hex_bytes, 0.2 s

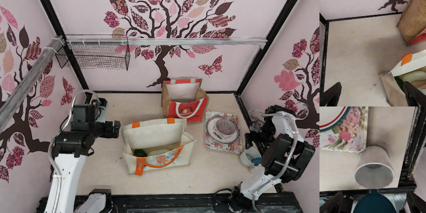R 514 769 366, -1 98 -19, 100 -1 -7, 96. L -217 588 386, 11 70 71, 99 0 -14, 95. Camera 896, 1 77 64, 100 -2 0

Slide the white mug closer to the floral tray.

7FC7FD81B800800800002800800800800800800000
